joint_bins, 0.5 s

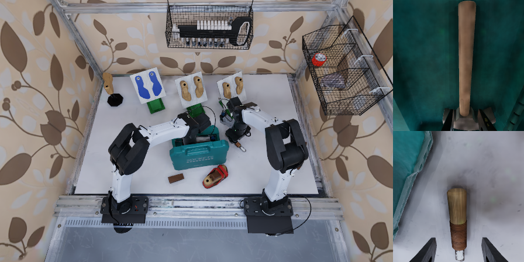R joints 20 108 70 -51 0 -20, 315 -190 41, 1 1 -100, 65 -76 0, 52. L joints -49 116 84 -58 -1 32, 251 28 45, -1 2 -100, -99 -17 0, 27. Camera -122 -27 947, 47 3 -88, 1 -100 -2

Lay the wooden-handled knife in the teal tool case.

128 134 124 137 128 126 142 128 128 128 128 128 128 72
